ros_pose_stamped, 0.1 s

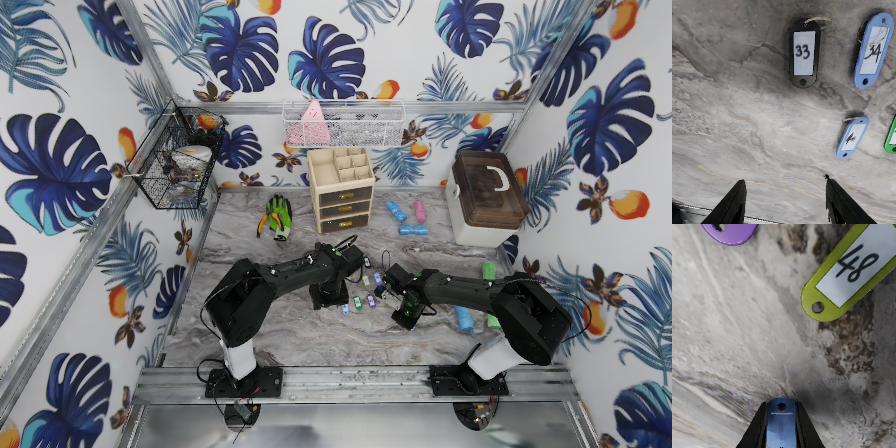R 173 -158 13, 0 0 -100, 78 -63 0, 21. L 203 81 68, -3 7 -100, 21 -98 -7, 57. Camera -131 62 892, 62 -1 -79, -1 -100 0
right_pose: {position: {x: 0.1733, y: -0.1581, z: 0.0131}, orientation: {x: 0.902, y: 0.432, z: -0.001, w: 0.002}}
right_gripper: {position: 0.0206}
left_pose: {position: {x: 0.2027, y: 0.0807, z: 0.0676}, orientation: {x: -0.994, y: -0.106, z: 0.013, w: 0.036}}
left_gripper: {position: 0.0568}

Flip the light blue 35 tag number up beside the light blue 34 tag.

right_pose: {position: {x: 0.1772, y: -0.1489, z: 0.0528}, orientation: {x: 0.887, y: 0.460, z: 0.036, w: -0.007}}
right_gripper: {position: 0.0136}
left_pose: {position: {x: 0.2056, y: 0.0789, z: 0.0727}, orientation: {x: -0.994, y: -0.108, z: 0.021, w: 0.002}}
left_gripper: {position: 0.0565}
